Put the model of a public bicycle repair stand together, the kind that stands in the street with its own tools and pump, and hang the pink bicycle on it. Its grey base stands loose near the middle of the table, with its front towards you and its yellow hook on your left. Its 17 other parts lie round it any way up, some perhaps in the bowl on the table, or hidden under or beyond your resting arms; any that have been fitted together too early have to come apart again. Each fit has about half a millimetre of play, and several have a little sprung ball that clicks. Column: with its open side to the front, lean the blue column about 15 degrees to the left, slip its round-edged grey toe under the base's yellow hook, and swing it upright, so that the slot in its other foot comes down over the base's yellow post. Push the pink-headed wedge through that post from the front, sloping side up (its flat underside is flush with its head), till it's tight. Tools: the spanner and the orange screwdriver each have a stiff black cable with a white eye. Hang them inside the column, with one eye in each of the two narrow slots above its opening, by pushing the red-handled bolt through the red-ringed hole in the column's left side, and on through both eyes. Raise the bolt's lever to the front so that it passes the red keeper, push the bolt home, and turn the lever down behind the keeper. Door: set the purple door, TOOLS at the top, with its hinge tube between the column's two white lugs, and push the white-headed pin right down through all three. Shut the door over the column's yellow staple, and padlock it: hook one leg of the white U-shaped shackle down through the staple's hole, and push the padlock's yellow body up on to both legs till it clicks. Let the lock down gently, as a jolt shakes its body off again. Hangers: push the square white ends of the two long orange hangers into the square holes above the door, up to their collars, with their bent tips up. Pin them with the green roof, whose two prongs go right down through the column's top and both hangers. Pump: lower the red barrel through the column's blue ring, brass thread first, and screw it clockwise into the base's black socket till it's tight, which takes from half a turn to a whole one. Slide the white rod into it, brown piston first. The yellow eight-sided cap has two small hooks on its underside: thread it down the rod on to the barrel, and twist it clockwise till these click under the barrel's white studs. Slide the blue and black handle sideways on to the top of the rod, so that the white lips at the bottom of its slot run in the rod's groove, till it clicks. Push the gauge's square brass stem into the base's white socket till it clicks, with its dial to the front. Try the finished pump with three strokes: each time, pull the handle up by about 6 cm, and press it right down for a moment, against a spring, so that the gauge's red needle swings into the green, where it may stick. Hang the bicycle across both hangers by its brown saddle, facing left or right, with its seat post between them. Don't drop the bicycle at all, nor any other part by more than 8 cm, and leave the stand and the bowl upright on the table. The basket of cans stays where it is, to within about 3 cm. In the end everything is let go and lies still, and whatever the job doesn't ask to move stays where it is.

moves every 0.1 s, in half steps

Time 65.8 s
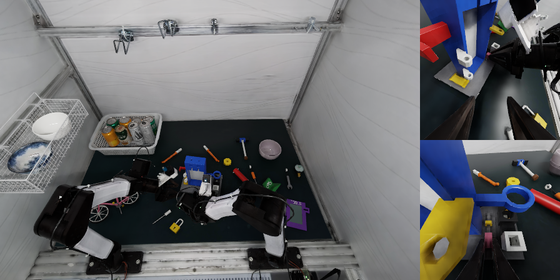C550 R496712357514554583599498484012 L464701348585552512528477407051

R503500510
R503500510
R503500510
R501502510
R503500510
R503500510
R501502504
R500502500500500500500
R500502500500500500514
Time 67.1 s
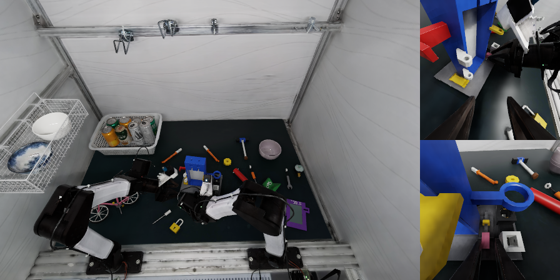C550 R498713357515555582599497484021 L464701348585552512528477407051

R492494501
R492494501
R499492492502502500500
R506492485501504496500
R501484476502502498500
R494474471
R491470475504500501500
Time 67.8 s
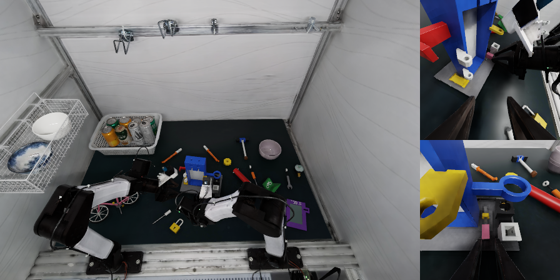C550 R497713353515556581599494485021 L464701348585552512528477407051

R488464484507502505500
R493468493507502507500
R496474499507504505500
R496478501507504505500
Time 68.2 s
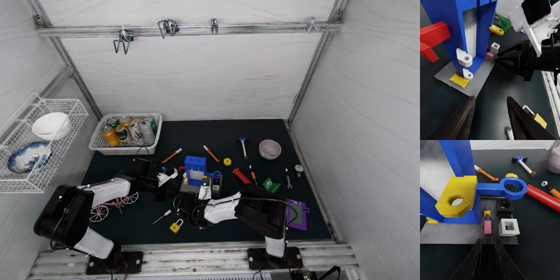C550 R497712351515556581599495485021 L464701348585552512528477407051

R496480501505502503500
R494480501505502503500
R494480503505502503500
R494482503505502503500
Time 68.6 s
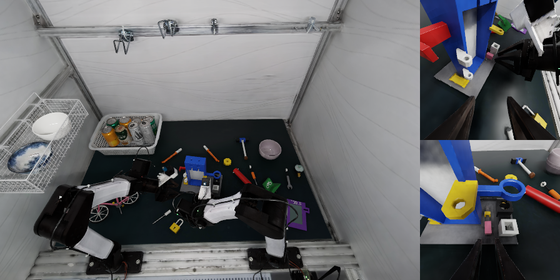C550 R496711351515556582599496485021 L464701348585552512528477407051

R496486503
R500494500
hold
hold
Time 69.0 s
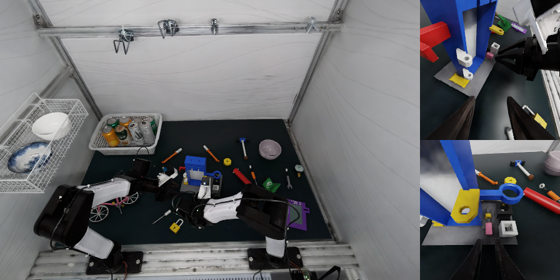C550 R496709351515555582599497484021 L464701348585552512528477407051

hold
R484494502500492500509 L488502498495492507500
R466488505502484500509 L473502494488486514500
R435474509502468502505 L450480503489472520500
R406462509503458504500 L431456512495462523500
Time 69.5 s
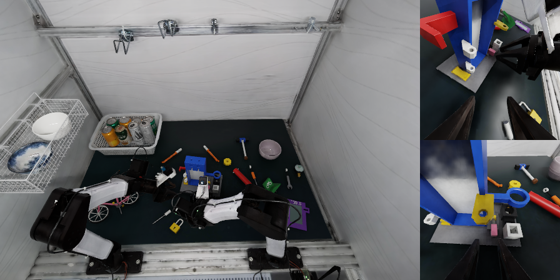C550 R492707352510553584599496491029 L460700348581556516535474410051

R374452509503442506500 L417424528503452524500
R349446505505430507500 L408408537507444523500
R337458504505422507500 L401404540507440523500
R331466503507416507500 L396406538507436523500
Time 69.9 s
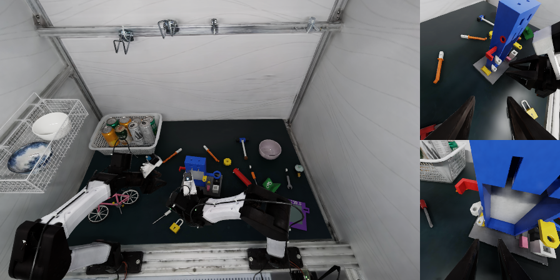C550 R474700354484551584598498519029 L447683354569560541560485421051

R327492506506416503500 L398406536507436521500
R327520508506416499500 L400404536509436519500
R334548513505422495500 L410410533510442515500
R343554521505428495500 L419418529512448511500
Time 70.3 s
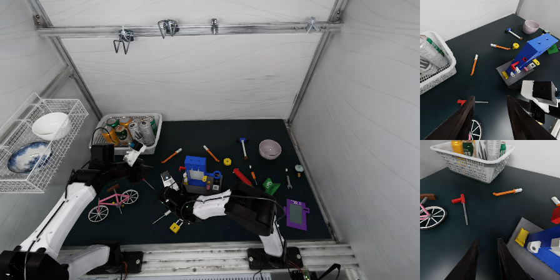C550 R450702355457551575585495552029 L434667360550560562580495440051

R354550528504438499500 L438442521509462509500
R365544533505444503500 L454456514507472507500
R389538531505456505500 L471474508505482505500
R409536531503466506500 L480482505503486504500
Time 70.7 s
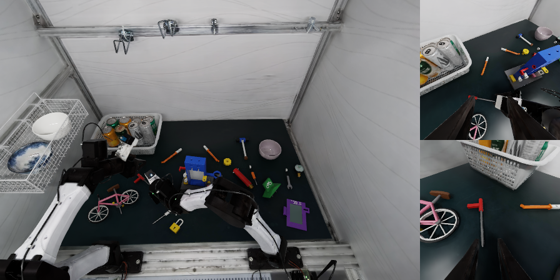C550 R432708361443550565572494569029 L429661362542559569586497450051

R433530523503476506500 L484486504505490503500
R448526519501482506500 L486486504505492503500
R468524515501486504500 L489484506507492505500
R477526511501488504500 L489484506507494505500
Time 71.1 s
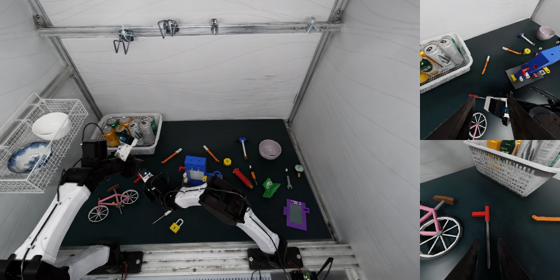C550 R425709364439549562569494572029 L428661362540560569587498452051

R487528508498490502500 L491484505506494503500
R489528506498490502500 L495486505504496501500
R489524506498490502500 L498494502
R489522506498492502500
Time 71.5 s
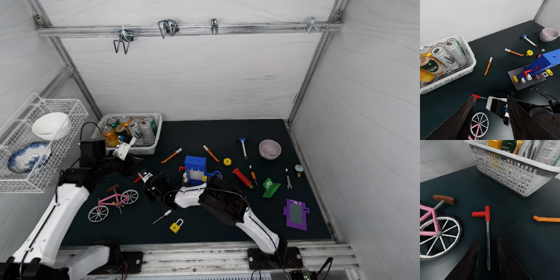C550 R424710364438549562568494573029 L427660363537559571589500454051

R491522507500492502500
R491526507498492502500
R495524505500494502500
R494510503
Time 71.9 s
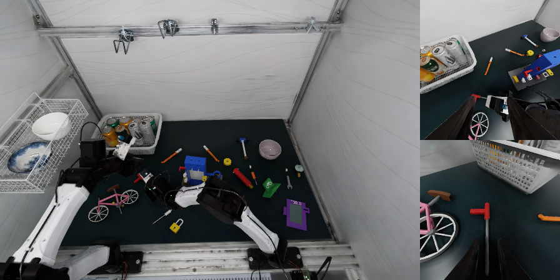C550 R424714365438550560567494574029 L426660363537559572589500454051

R492494499503496504500
R492488499
R496492501
R498494500
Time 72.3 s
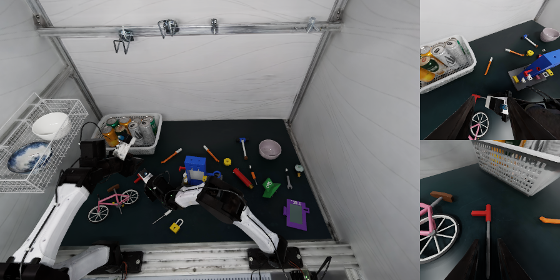C550 R423713365436548560566495575029 L426660363537559572589500454051

R500496500
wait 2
R493506505
R485514510498500498500
R474524520
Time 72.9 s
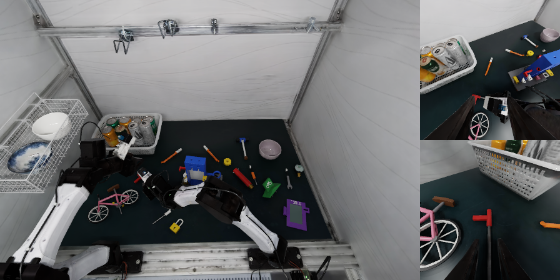C550 R420711366435546560566495575029 L427659363537559572589500454051

R473540524
R483546523495500493500
R490544517495502493500
R499536510497500492500
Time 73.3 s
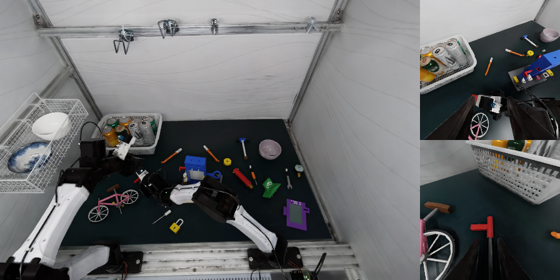C550 R416714370434545560566496575029 L427659363537559572589500454051

R501528506497500492500
R506526501497500492500
R506524501497500492500
R508526501495500493500
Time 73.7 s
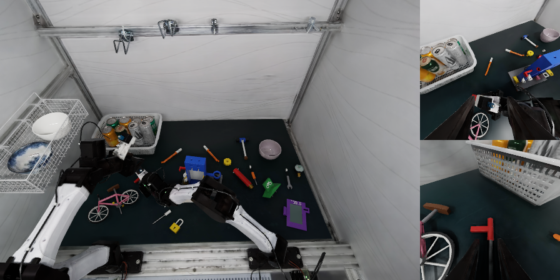C550 R415714370434545560566496575029 L427659363537559572589500454051

R508526501495500493500
R510528501495502493500
R510526501497502494500
R506518499497502496495
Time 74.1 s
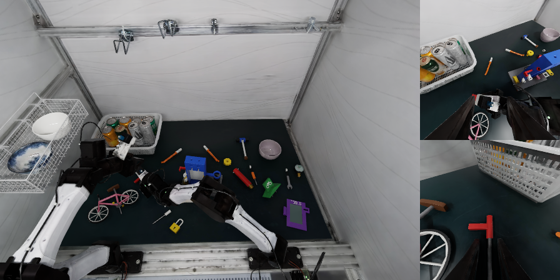C550 R416716371435547560566495575028 L427660363537559572589500454051

R504510499498500498495
R502504500500500498491
R502500500500500500491
R502500500500500500491
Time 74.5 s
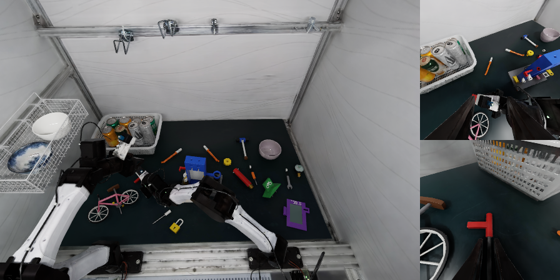C550 R416717371436548559566495575016 L427660363537559572589500454051

R500500500500500500492
R500500500500500500493
R500500500500500500495
R500498498500500500495
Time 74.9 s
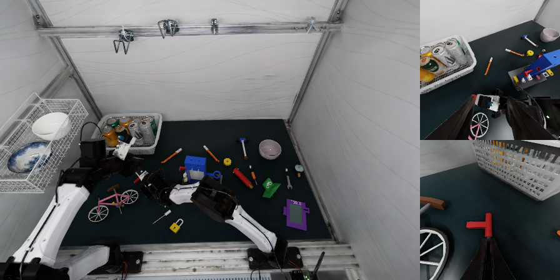C550 R416717371436548559566495575006 L427660363537559572589500454051

R500500500500500500495
R500500500500500500495
R500500498500500500495
R500500498500500500506
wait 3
R502496500
R504492499500500498500 L500500500500502500500
R501470496504500499500 L499504496498500498500
R499448494508500503500 L501508494494498497500
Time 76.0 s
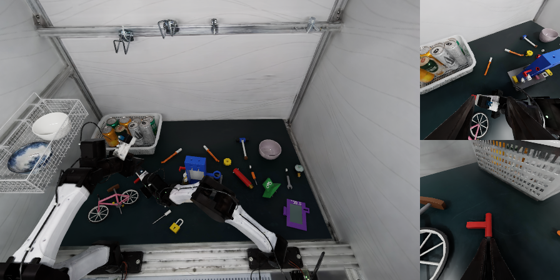C550 R416717371436548559566495575005 L427660363538559571589499454051

R506422483519500503500 L504518483481492491474
R512396472529498506500 L505526475470488484474
R527378446541494506500 L509538464452480474487
R529362419551488507500 L512542458439476466500
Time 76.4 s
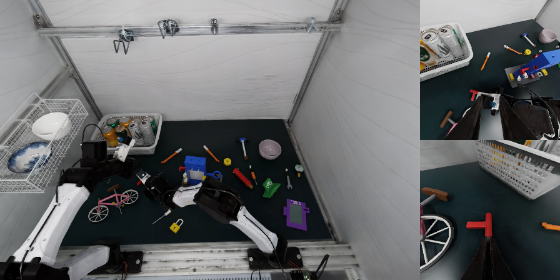C550 R422714365437547562563485576005 L427664360538565565591486460026

R543354399560482508500 L516544457428470459500
R552350394564478511500 L520542457421466454500
R574368407560476510500 L520542455417462453500
R588384419556476510500 L520544453413460451500
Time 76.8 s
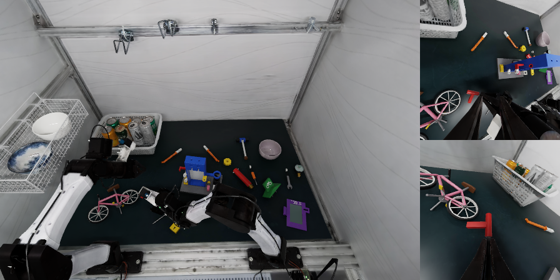C550 R434705347430536561550463579005 L430670355545576546589457485026

R591412441545480508500 L518542451412460449500
R587432454538484509500 L518540453412460449500
R560448468525488509500 L520538453412460449500
R541456474519490509500 L522536455412460449500
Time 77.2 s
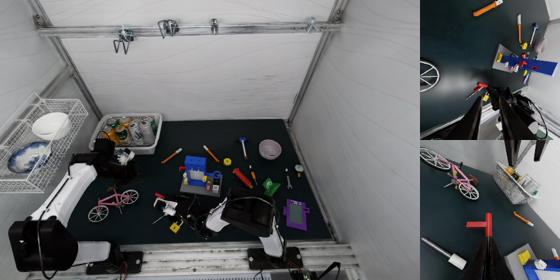C550 R450703340427532561542450576005 L432678350556579524575439524026

R512450486514492514500 L520538455412460449500
R501446492510494515500 L518542453412462449500
R493446495508496515500 L516546451417466455500
R491448495506498515500 L514544452422470460500
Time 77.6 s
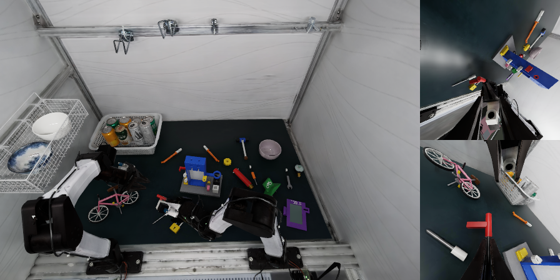C550 R452703339426531560540449576005 L433686346570571509554440559026

R494452497506498515500 L511530460439478470500
R494454497506498513500 L510520466453484478500
R496458499506498511500 L508508473466490485500
R496474499503498508500 L507502477474494489500
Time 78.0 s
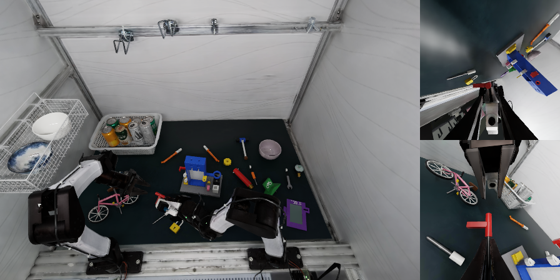C550 R451697339424525560543449575005 L434690344575566503544446572026

R498490498 L505500479479496491500
R500504498 L503500479479498493500
R502506498 L503502477479498493500
R502506500 L503502477479498495500
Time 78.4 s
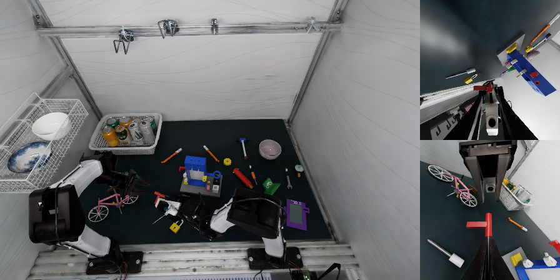C550 R451696339424524560543449575005 L434690344576564502543447574026

R502506500 L503500481483498496500
R500504500 L504498483488500498500
R500504500 L503498490492500497500
L501498494
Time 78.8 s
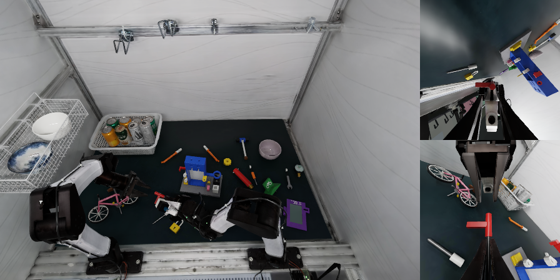C550 R451696339424524560543449575005 L434690342578563498541451577026

R500504500
R500504500
hold
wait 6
L508508515506498501500
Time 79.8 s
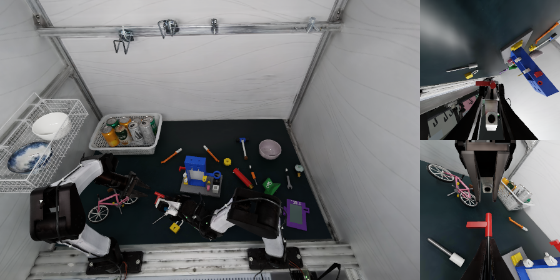C550 R451696339424524560542449575005 L434690341578563498541452577026

L520516528508494503500
L535524521506498501500
L547530506502500500500
L542524496500502500500
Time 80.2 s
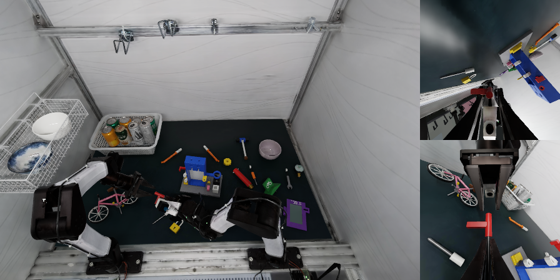C550 R451697339424524560542449575005 L439693343577563498542451577026

L533520493498500500500
L520510499
L514506500
L510502499
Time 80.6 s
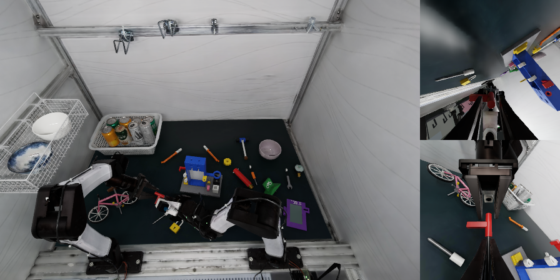C550 R451697339424524560542449575005 L441696342577563498541453578026

L508498499
L508498497
L508496497
L508496497
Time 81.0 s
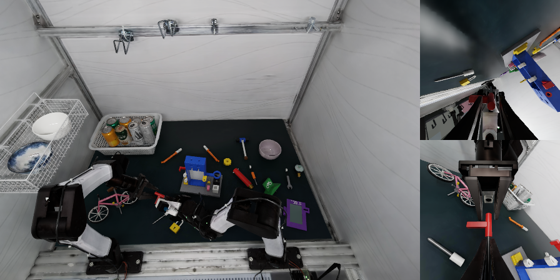C550 R451697339424524560542449575005 L442696342577564498541452578026

L506496497
L502498500502502500495
L502500500500500500495
L502502500500500500491
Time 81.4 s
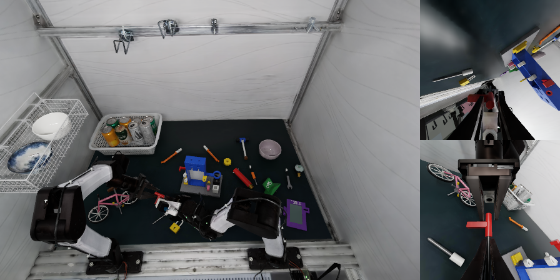C550 R451697339424525560542449575006 L442695342577563499541451577020

L500502500500500500491
L500500500500500500491
L500500500500500500493
L500500500500500500495
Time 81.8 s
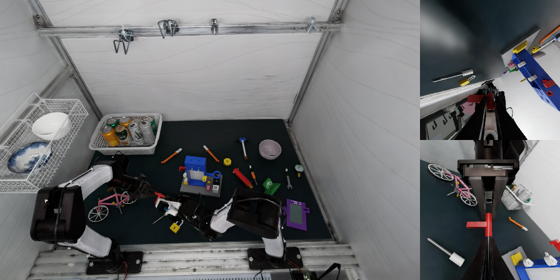C550 R451696339424524560543449575006 L443695342577563499541451577012

L500500500500500500495
L500500500500500500495
L500500500500500500506
hold
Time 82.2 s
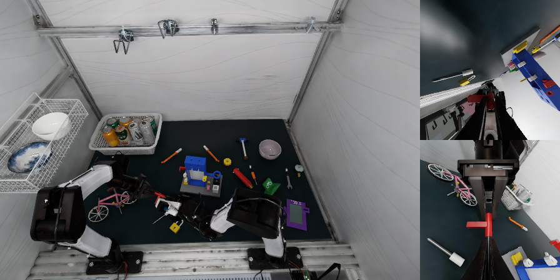C550 R451696339424524560543449575006 L443695342577563499541451577012

hold
hold
R500500498500500500514
R497500496500500500509
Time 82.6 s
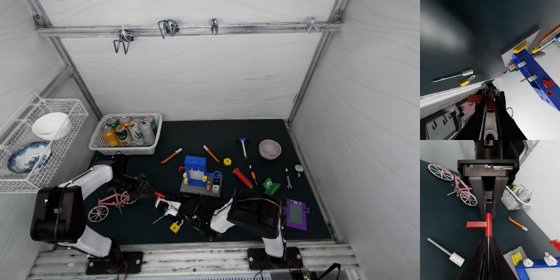C550 R451696339424524560542449575013 L443695342577563499541451577012

R503498494
R511498492500502500500
R524494487
R537492479
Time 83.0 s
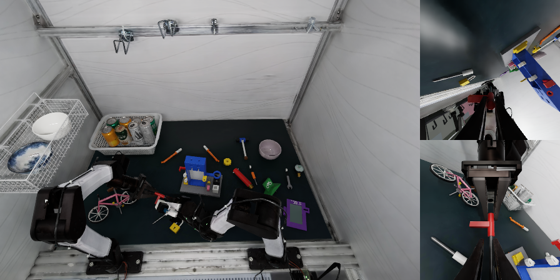C550 R452697337424525559542449575015 L443696342577564498541452577012

R549486471
R548480467
R539478474
R532480485
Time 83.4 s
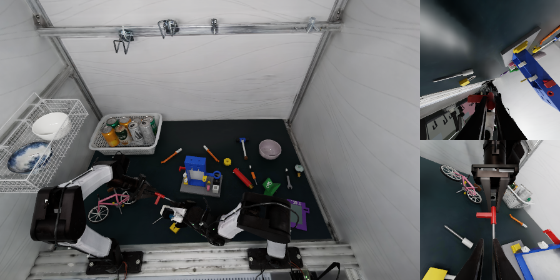C550 R457695332423525558540449576015 L443696342577564498542451577012

R524486497
R520492501
R516496502
R516494502
R516494502
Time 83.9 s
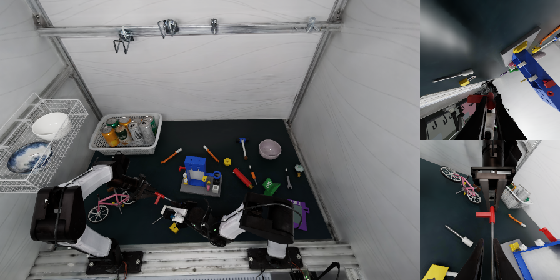C550 R458695332423525559541449575015 L443696342577564498542451577012

R514494502
R510494503
R506496501
R504500501
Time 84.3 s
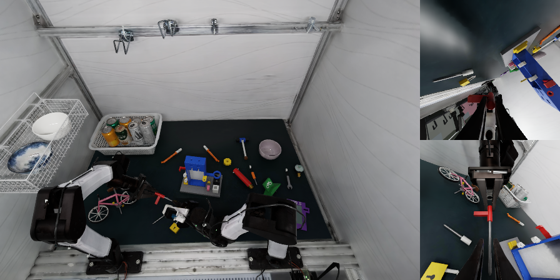C550 R459694332424524560543449575015 L443696342577564498542451577012

hold
hold
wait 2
L502494514503498495500
L504488526507494491500
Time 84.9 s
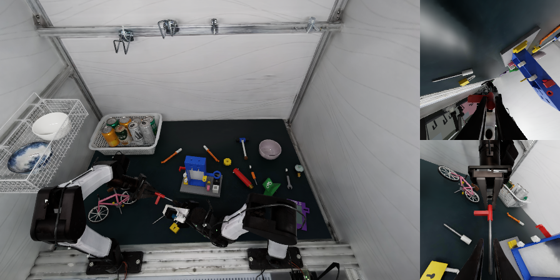C550 R460694332424525560543449575015 L443695342578563499541451577012

L505478540510490486500
L507468550512488482500
L495450565517484477500
L483434579523482475500
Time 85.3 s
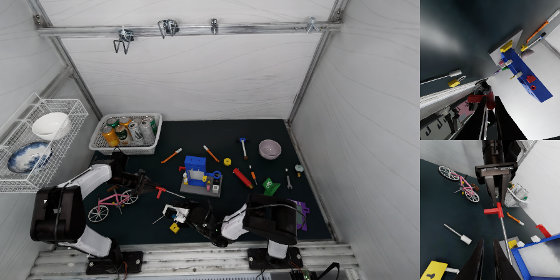C550 R460694332424525560543449575015 L444692347582557505534445577012

L469422595529480474500
L460416604533482473500
L462434604531484478500
L465454600528488480500
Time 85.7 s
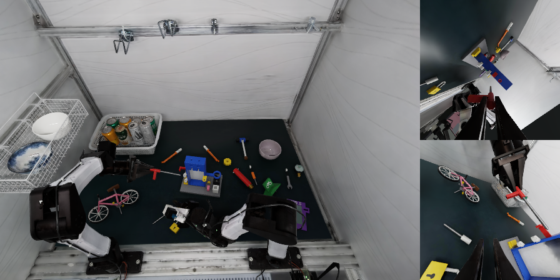C550 R460694332424525560543449575015 L437678363587544524517429569012

L488482572518492483500
L503498554512496486500
L516506530507500491500
L522514515503502494500
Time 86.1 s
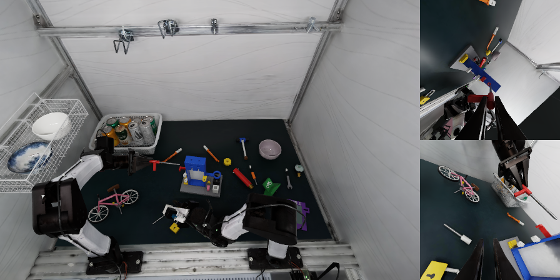C550 R460694332424525560543449575015 L436676371588537530510424565012

L525520503
L522520499
L512514502
L507508505
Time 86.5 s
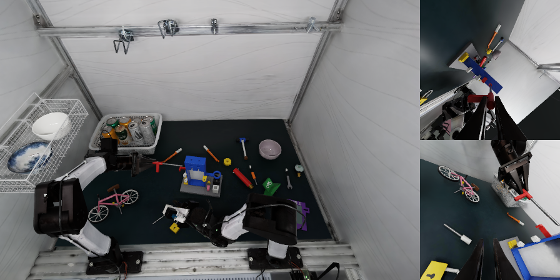C550 R460694332424525560543449575015 L439677370589536528509426566012

L505506505
L505506503
L505506503
L504508501
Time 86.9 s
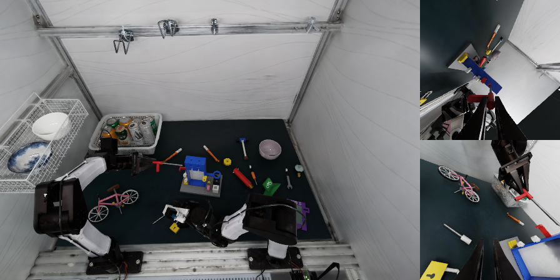C550 R460694332424525560543449575015 L439677371589536529509425566012

L504506501
L502506502
L500504502
L500504500
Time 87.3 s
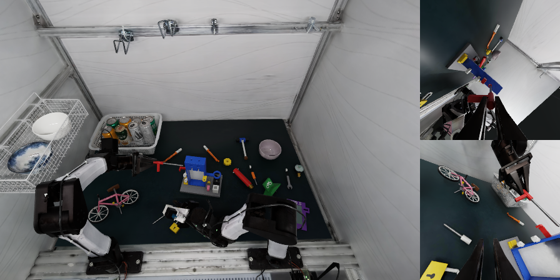C550 R460694332424525560543449575015 L440678371589536529510424564012

L500504500
L500504500
hold
hold
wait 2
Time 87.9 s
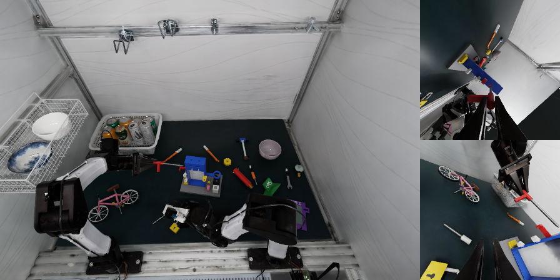C550 R460694332424525560543449575015 L440678371589536528510424565012

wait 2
L500500502
L503500504
L506500501
L512498498
L512498498
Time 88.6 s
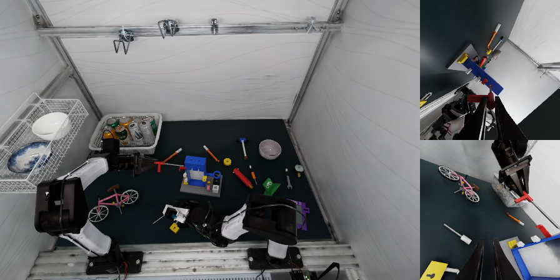C550 R460694332424525560543449575015 L440679371589536528510425565012

L510498497
L504494499
L500492502
L498490502
